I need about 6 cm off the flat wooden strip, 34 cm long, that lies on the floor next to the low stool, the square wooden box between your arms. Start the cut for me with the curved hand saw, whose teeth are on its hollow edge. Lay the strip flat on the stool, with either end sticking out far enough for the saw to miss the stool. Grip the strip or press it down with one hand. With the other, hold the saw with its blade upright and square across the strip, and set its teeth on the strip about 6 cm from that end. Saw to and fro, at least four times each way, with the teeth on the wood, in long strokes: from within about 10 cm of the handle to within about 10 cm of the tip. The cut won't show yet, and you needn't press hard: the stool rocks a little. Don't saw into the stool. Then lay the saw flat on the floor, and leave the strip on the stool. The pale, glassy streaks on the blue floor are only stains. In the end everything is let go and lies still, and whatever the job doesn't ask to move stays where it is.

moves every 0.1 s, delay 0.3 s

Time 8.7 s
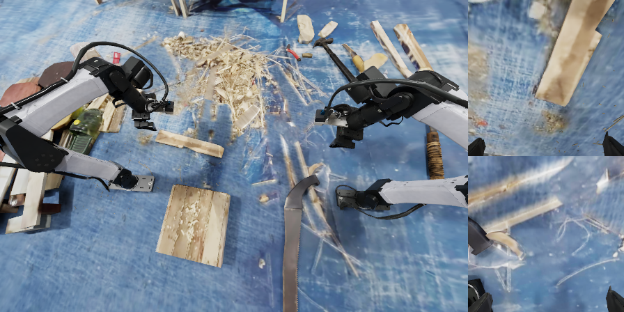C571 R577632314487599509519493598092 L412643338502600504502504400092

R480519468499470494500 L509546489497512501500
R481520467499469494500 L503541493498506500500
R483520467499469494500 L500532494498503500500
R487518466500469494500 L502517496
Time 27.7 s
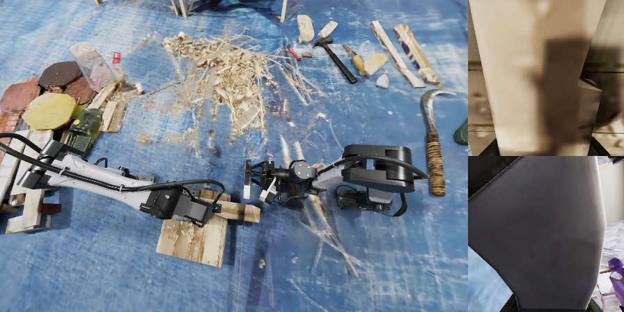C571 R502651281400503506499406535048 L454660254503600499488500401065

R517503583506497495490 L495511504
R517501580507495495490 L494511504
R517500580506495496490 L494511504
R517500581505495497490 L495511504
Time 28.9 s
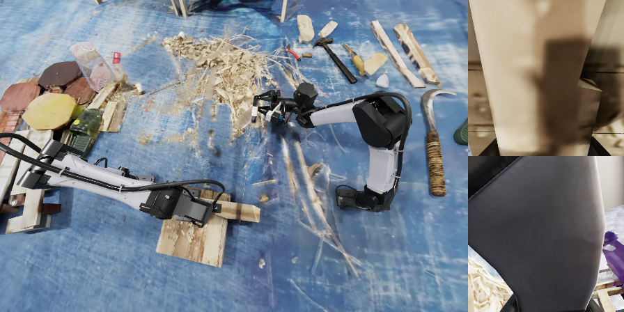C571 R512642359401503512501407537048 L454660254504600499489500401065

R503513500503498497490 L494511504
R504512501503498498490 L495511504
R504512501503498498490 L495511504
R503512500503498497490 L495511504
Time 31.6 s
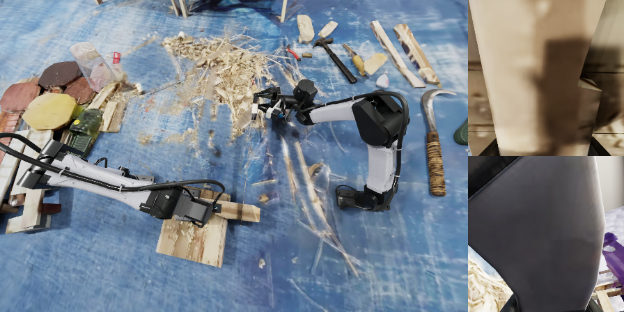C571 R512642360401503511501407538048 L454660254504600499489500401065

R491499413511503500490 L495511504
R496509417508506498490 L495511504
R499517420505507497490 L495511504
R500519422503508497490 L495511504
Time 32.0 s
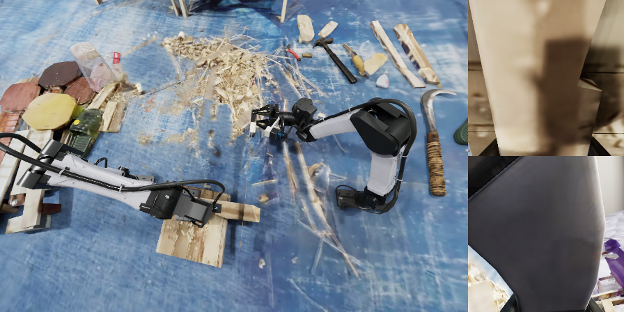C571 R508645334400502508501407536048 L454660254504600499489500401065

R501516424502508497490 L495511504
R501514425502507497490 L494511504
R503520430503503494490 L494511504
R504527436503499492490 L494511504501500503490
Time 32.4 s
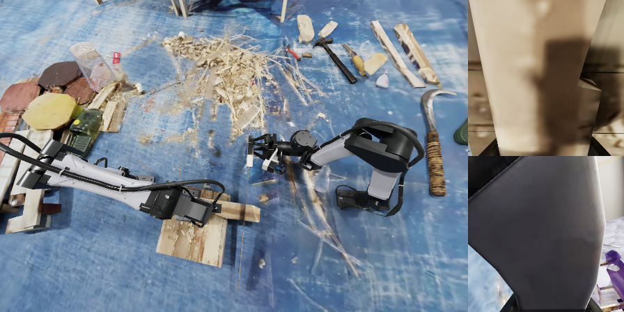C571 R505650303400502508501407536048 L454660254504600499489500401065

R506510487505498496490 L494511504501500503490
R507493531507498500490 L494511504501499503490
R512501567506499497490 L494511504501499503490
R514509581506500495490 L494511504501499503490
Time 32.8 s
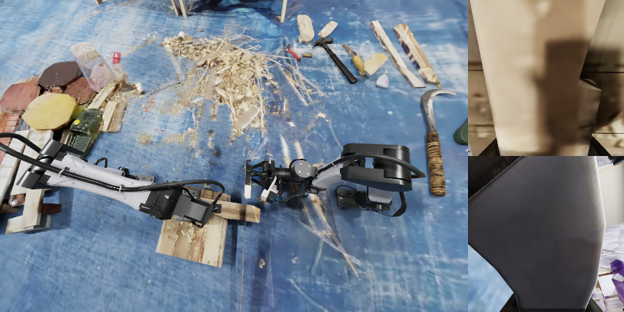C571 R503651280400502502499407536048 L454660254504600500488500401065

R517507583506499495490 L494511504501499503490
R517505581506498495490 L494511504501499503490
R517504583505497495490 L494511504501499503490
R517502584505498497490 L494511504501500503490
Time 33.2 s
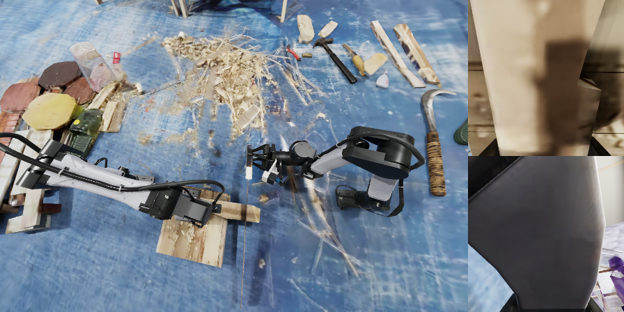C571 R505650307400503505499407536048 L454660254504600500488500401065

R517500584506499498490 L494511504501500504490
R517501583507500498490 L494511504501500504490
R515498574508501498490 L494511504501500503490
R513495566509503499490 L494511504501500503490
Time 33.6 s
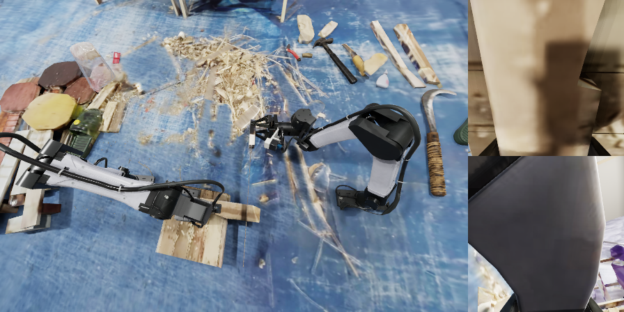C571 R509648334400505506497408539048 L454660254504600500488500401065

R502488512511502501490 L494511504501500504490
R491483463512501502490 L494511504501500504490
R489494431511502500490 L494511504501500503490
R487497416511502499490 L494511504501500504490
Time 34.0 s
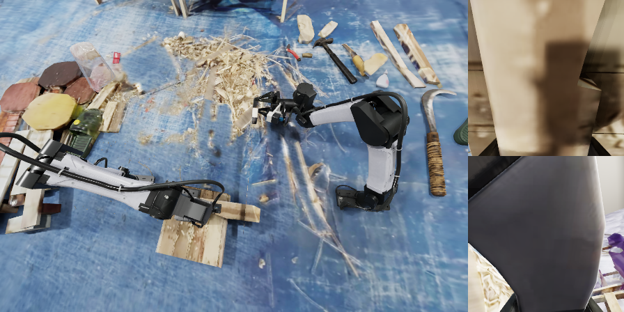C571 R513645359401505509499408539048 L454660254504600500489500401065

R491501414510504499490 L494511504501500504490
R497509418508506499490 L494511504501500503490
R499516421504508498490 L494511504501500504490
R500520422502508497490 L494511504501500504490
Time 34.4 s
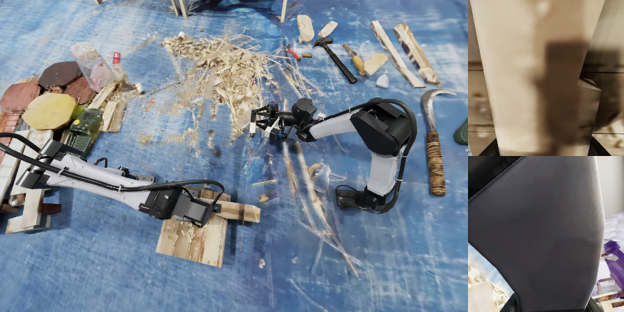C571 R509645337400503508500407536048 L454660254504600500489500401065

R500517423501508496490 L494511504501500504490
R501513425502507497490 L494511504501500504490
R503518431503503495490 L494511504501500504490
R504527437503499492490 L494511504501499504490
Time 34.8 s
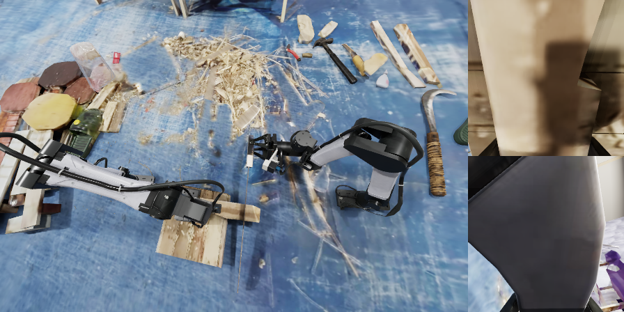C571 R506650307400503508500407536048 L454660254505600500488500401065

R506510487504499496490 L494511504501499504490
R506493531506499500490 L494511504501499504490
R512500567506500497490 L494511504501499504490
R514508582505500495490 L494511504501499504490
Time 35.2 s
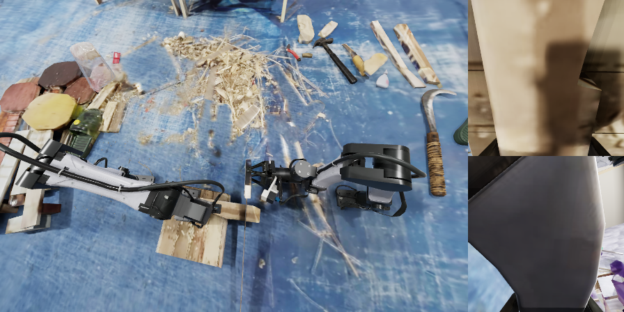C571 R503652282400503503499407536048 L454660254505600500488500401065

R517506584506499495490 L494511504500499504490
R517503582507497496490 L494511504500499504490
R517502582506497496490 L494511504501499504490
R517502583505497497490 L494511503501499504490
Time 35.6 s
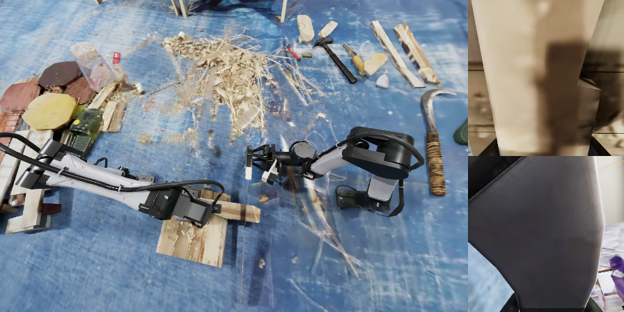C571 R506650307400504506498407536048 L454660254505600500488500401065

R517501584506499497490 L494511504501499504490
R517501584506500498490 L494511504501499504490
R515497574508501499490 L494511504501499504490
R513495565508503499490 L494511504501499504490
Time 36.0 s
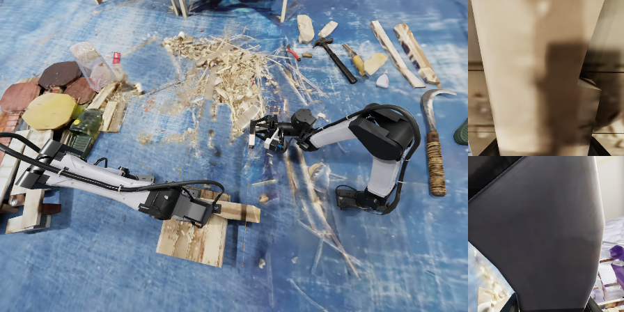C571 R510648338400506506497408539048 L454660254505600500488500401065

R501489511510502500490 L494511504501499504490
R491483463512501502490 L494511504501499504490
R488493431511502501490 L494511504501499504490
R487496416511502500490 L494511504501499504490
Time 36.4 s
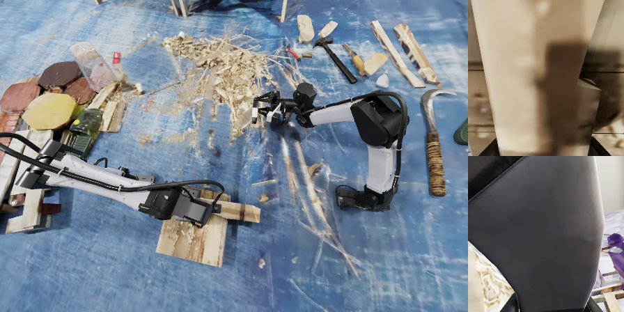C571 R513645359401505509499408539048 L454660254505600500488500401065

R492502414509504499490 L494511504501499504490
R497510418507506498490 L494511504501499504490
R499516421504508497490 L494511504501500504490
R500518422502509497490 L494511504501500504490
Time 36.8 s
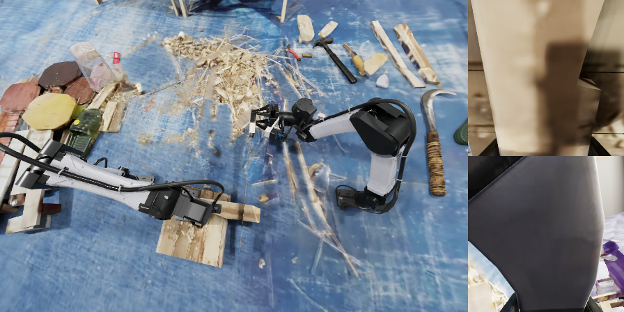C571 R508645333400502507500406535048 L454660254505600500488500401065

R500515423501508497490 L494511504501500504490
R501513426502507497490 L494511503500500504490
R503516435502505496490 L494511503500500504490
R505522443502503494490 L494511503500500504490
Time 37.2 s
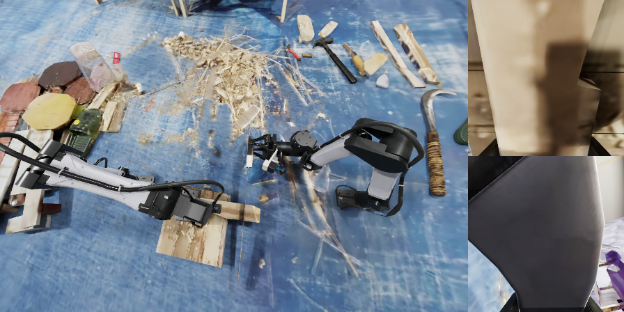C571 R505650303400503508500407536048 L454660254505600500488501401065

R506498467501502496490 L493511503500499504490
R507473485499502499490 L493511502500500504490
R505454499499503501490 L493511502500499504490
R502439503499504506490 L493511503500499504490
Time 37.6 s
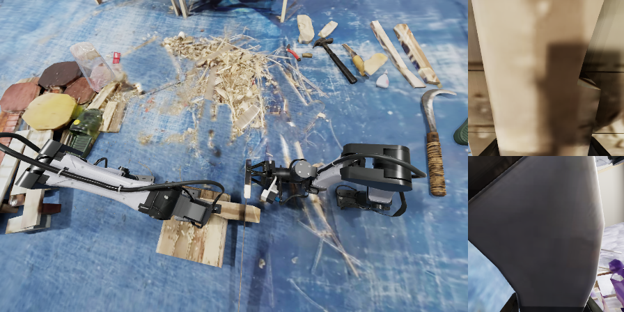C571 R503652280400504505498407536048 L454660254505600500488501401065

R501451504499504504490 L493511503500499504490
R500466505499503502490 L493511503500499504490
R501480503499503501490 L493511502500499504490
R501484502499502502490 L493511502500499504490
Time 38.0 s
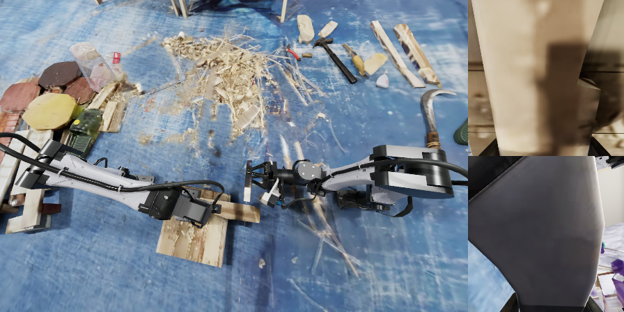C571 R503641280400506507497407536048 L454660254505600500488501401065

R501484502499502504490 L493511503500499504490
R501482501499501504490 L493511503500499504490
R501482501499501504490 L493511503500499504490
R501482501499501505490 L493511503500499504490
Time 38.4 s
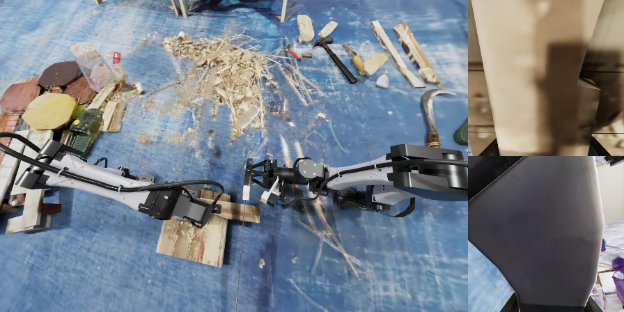C571 R503640281401510508494407537048 L454660254505600500488501401065

R501482501499501505490 L493511503500499504490
R501482501499501504490 L493511502500499504490
R501482501499501504490 L493511502500499504490
R501482501499501505490 L493511503500499504490
R501482501499501505490 L494511503500499504490
R501482501499501505490 L493511503500499504490
R501482501499501505490 L493511502500499504490
R501482501499501505490 L493511502500499504490
R501482501499501505490 L493511503500499504490
R501482501499501505490 L494511503500499504490
R501484501499501504490 L493511503500499504490
R500488501500501503490 L493511502500499504490
R500494501 L493511502500500504490
L493511503500499504490
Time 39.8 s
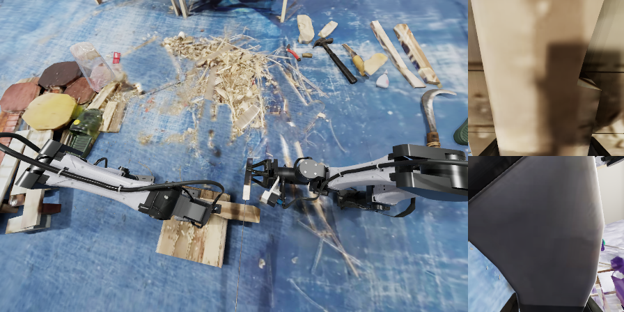C571 R503638281401508508496407537048 L454660254505600500488501401065

L494511503500499504490
L494511503500499504490
R509499501500502495490 L493511502500499504490
R517499501501503490490 L493511502500500504490
R521488498500503487490 L493511503500499504490
R522483496499502484490 L494511503500499504490
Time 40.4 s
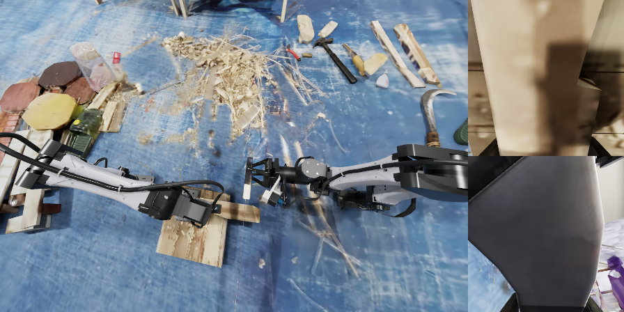C571 R503637281401508509496408538048 L454660254505600500488501401065

R523488493498501480490 L493511502500499504490
R522488493497501480490 L493511502500500504490
R522491492497501480490 L493511503500499504490
R523496492496501479490 L494511503500499504490
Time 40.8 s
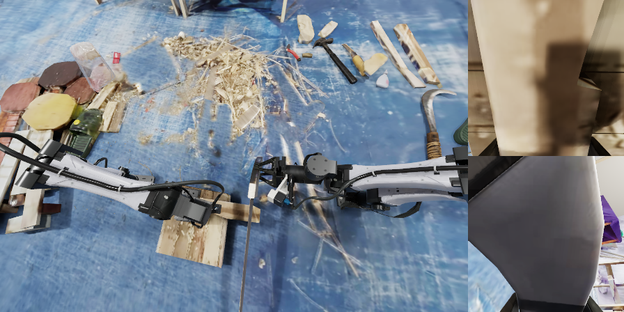C571 R511635281405528512479411541048 L454660254505600500488501401065

R524503492495501478490 L493511503500499504490
R524507492495502477490 L493511502500499504490
R525520491494501475490 L493511502500499504490
R525532490494501472490 L493511503500499504490
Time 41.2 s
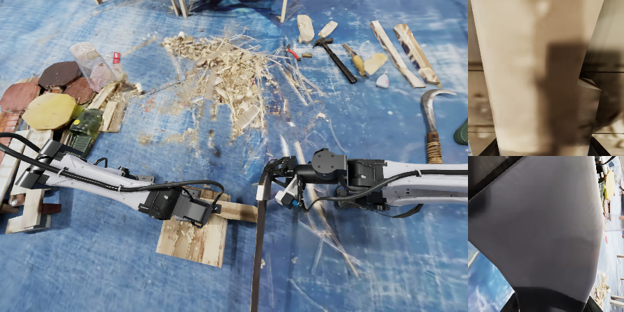C571 R521634279417555512456423546048 L454660254505600500488501401065

R528537489493501472490 L494511503500499504490
R529539488493501471490 L493511503500499504490
R532538488493500471490 L493511503500499504490
R532535487493500472490 L493511502500500504490
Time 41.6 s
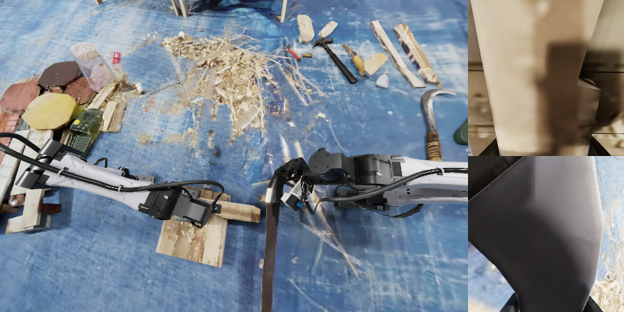C571 R532639277437577511437442552048 L454660254505600500488501401065

R533535486492500472490 L493511502500500504490
R534536484491500471490 L493511503500499504490
R537538483491499470490 L494511503500499504490
R540539482490499469490 L494511503500499504490
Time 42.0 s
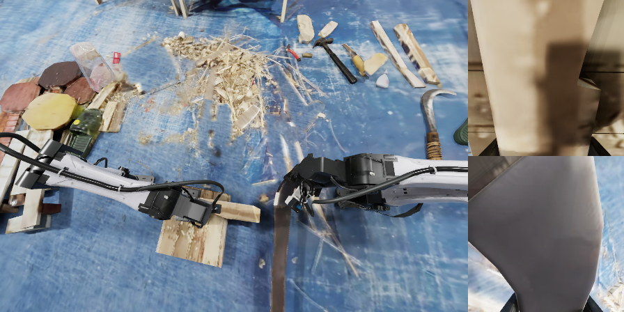C571 R543648274464593507425466557048 L454660254505600500488501401065

R537547485491499474490 L494511502500499504490
R532554487492499479490 L493511502500500504490
R529555489493498484490 L493511502500500504490
R531553490493497484490 L494511503500499504490
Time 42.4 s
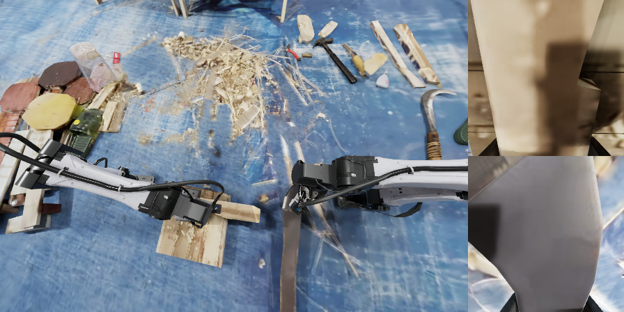C571 R554657271491600502420491560048 L454660254505600500488501401065

R527546490494497486490 L494511503500499504490
R525542490494496488490 L493511503500499504490
R526541490494496488490 L493511502500500504490
R528540490494497488490 L493511502500500504490
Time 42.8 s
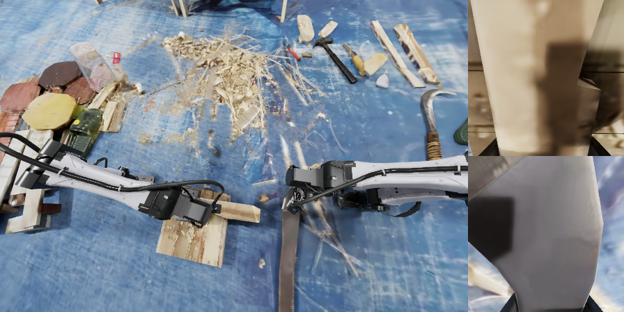C571 R556668271497600501421497561047 L454660254505600500488501401065

R523525490495497490490 L493511503500499504490
R519511492497497492490 L494511503501499504490
R518508494498497492490 L494511503501499504490
R518508494498497492490 L494511503500499504490
